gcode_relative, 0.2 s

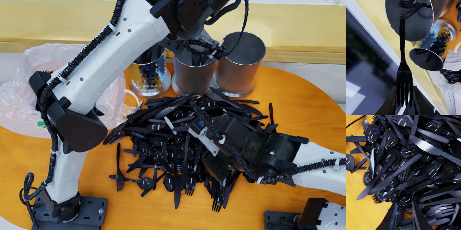R 149 -54 93, 27 43 -86, 78 -62 -7, 24. L 387 48 307, 68 19 -71, -70 47 -54, 24. Camera -67 0 729, 46 7 -88, 8 -100 -3

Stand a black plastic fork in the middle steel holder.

T1 G91 G1 X-19.2 Y29.4 Z-1.3 A1.5 B-2.8 C1.7 S23.5
T2 G91 G1 X7.5 Y-6.7 Z-16.9 A4.7 B2.8 C-4.3 S18.5
